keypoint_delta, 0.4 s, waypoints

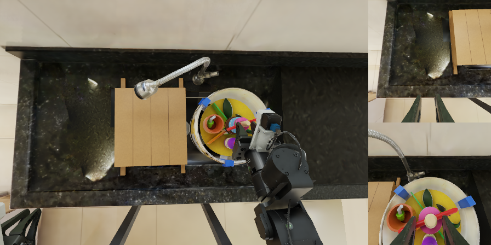R 200 466 31, 0 62 79, 100 -1 1, 40. L -317 431 -174, 0 82 57, 100 0 1, 22. Camera 692, 6 99 8, 100 -6 0

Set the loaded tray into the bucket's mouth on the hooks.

R518451461502498501493499502 L500500500505500500496500500
